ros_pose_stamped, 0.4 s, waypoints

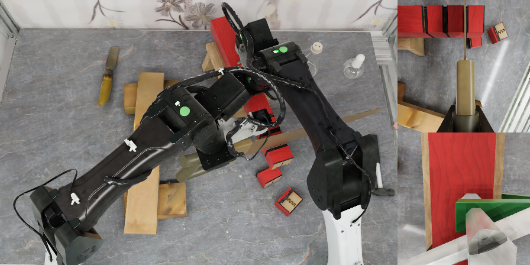R 487 -117 124, 31 11 -94, 33 -94 0, 50. L 275 -42 223, 10 -30 -95, -95 -33 1, 25. Camera -1 -1 958, 40 1 -92, 1 -100 -1
right_pose: {position: {x: 0.4873, y: -0.1169, z: 0.1243}, orientation: {x: -0.971, y: -0.167, z: -0.167, w: 0.029}}
right_gripper: {position: 0.0499}
left_pose: {position: {x: 0.2751, y: -0.0422, z: 0.2234}, orientation: {x: 0.804, y: -0.572, z: 0.130, w: 0.097}}
left_gripper: {position: 0.0245}

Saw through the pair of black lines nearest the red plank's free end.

right_pose: {position: {x: 0.4874, y: -0.1171, z: 0.1174}, orientation: {x: -0.972, y: -0.166, z: -0.162, w: 0.028}}
right_gripper: {position: 0.0086}
left_pose: {position: {x: 0.2683, y: -0.0314, z: 0.1853}, orientation: {x: 0.812, y: -0.571, z: 0.093, w: 0.083}}
left_gripper: {position: 0.0369}
